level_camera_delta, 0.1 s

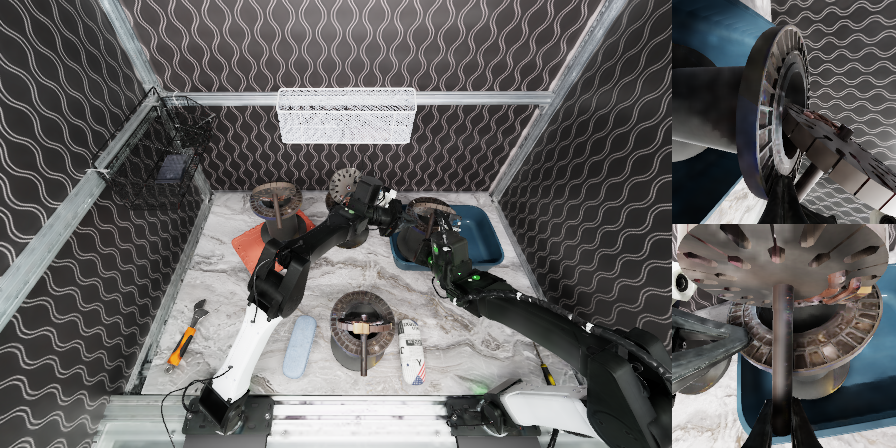R 255 635 443, 3 50 86, 96 24 -17, 14. L 223 626 511, 94 34 10, 34 -94 -1, 1. Camera 800, 0 78 63, 100 0 0

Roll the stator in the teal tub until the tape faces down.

R491485503514482533486 L497530498493499506501
